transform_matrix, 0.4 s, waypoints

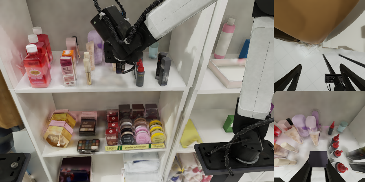R 341 -21 123, 87 1 -49, 2 -100 1, 27. L 270 480 305, 46 -1 -89, 3 -100 3, 94. Camera -257 2 420, 79 -12 -61, -10 -99 5
right matrix: 0.490 0.016 0.872 0.341 0.014 -1.000 0.011 -0.021 0.872 0.007 -0.490 0.123; gripper: 0.027
left matrix: 0.890 0.034 0.455 0.270 0.043 -0.999 -0.009 0.480 0.454 0.027 -0.890 0.305; gripper: 0.094

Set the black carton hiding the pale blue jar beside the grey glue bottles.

right matrix: 0.579 -0.007 0.815 0.349 -0.004 -1.000 -0.006 -0.019 0.815 0.000 -0.579 0.099; gripper: 0.022
left matrix: 0.890 0.034 0.455 0.270 0.043 -0.999 -0.009 0.480 0.455 0.028 -0.890 0.306
